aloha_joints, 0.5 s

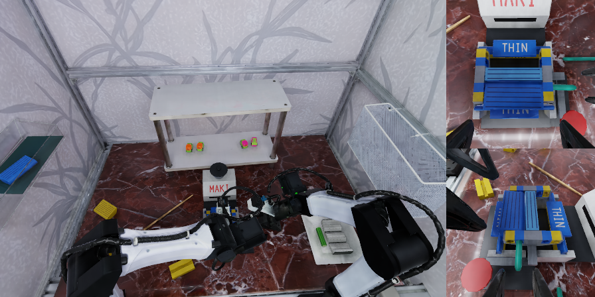R joints 16 90 42 -17 -53 -62, 247 -93 93, 0 84 -55, 100 -1 -1, 25. L joints -70 99 70 -47 -34 -68, 201 3 116, 58 -1 -81, 0 -100 1, 85. Camera -116 22 828, 70 -4 -72, -6 -100 0
[-1.224, 1.720, 1.214, -0.819, -0.591, -1.185, 0.95, 0.277, 1.569, 0.729, -0.304, -0.927, -1.076, 0.28]

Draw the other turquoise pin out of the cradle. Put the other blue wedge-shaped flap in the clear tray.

[-1.223, 1.726, 1.216, -0.842, -0.583, -1.192, 0.95, 0.277, 1.569, 0.729, -0.305, -0.927, -1.077, 0.29]
